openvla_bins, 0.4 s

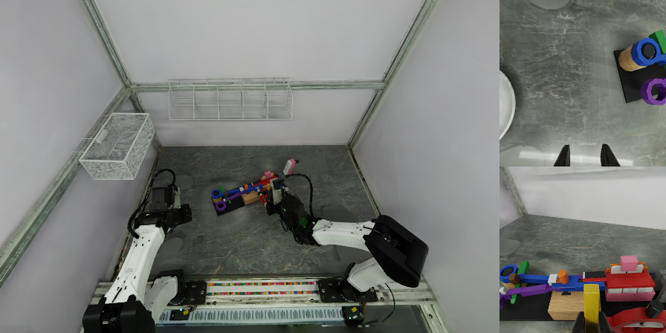R 81 105 834, -41 -49 77, 91 -27 31, 9. L -254 186 798, 7 13 99, 97 -26 -3, 25. Camera 871, 1 -64 -77

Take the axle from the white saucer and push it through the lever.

128 128 128 128 128 128 0 93 141 139 122 86 91 71
